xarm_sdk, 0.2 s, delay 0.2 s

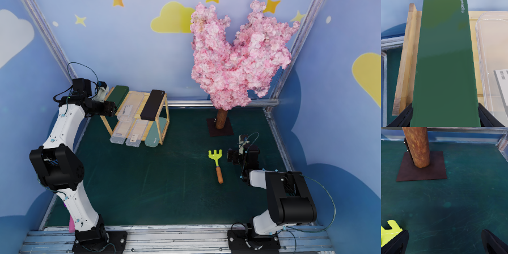R 380 -307 75, 84 -5 -54, -2 -100 5, 92. L 519 337 240, 65 -12 -75, -17 -99 1, 69. Camera -127 -46 885, 63 -1 -77, -1 -100 1
right.set_servo_cartesian([380.4, -307.1, 75.3, 174.9, -57.3, 2.8])
right.set_gripper_position(850)
left.set_servo_cartesian([518.8, 336.7, 240.1, 179.4, -41.2, -9.4])
left.set_gripper_position(639)

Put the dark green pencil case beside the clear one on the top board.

right.set_servo_cartesian([380.5, -307.0, 75.5, 174.9, -57.4, 2.8])
left.set_servo_cartesian([528.7, 336.8, 234.7, 180.1, -41.7, -10.1])
left.set_gripper_position(263)
